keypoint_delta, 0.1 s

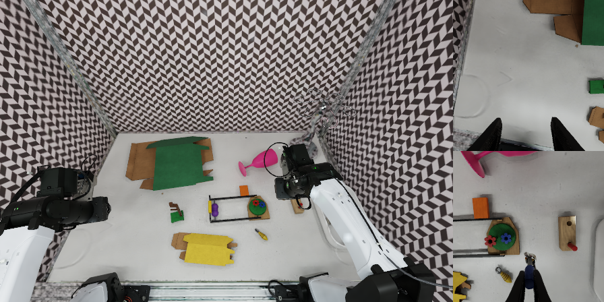R 198 634 335, -4 94 33, 100 3 5, 11. L -404 600 253, -9 92 39, 98 0 21, 51. Camera 797, -1 77 64, 100 1 0

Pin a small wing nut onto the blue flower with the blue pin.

R450532508524501504503500499 L500500500495500499504500501
